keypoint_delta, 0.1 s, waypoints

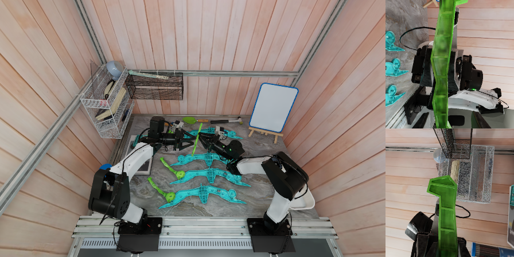R 45 629 492, -83 -20 53, -16 98 12, 16. L 6 611 444, 98 19 8, 19 -98 2, 39. Camera 886, 1 76 65, 100 -1 0

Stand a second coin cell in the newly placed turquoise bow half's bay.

R500501500497514502503482498 L506510499501498500498507497
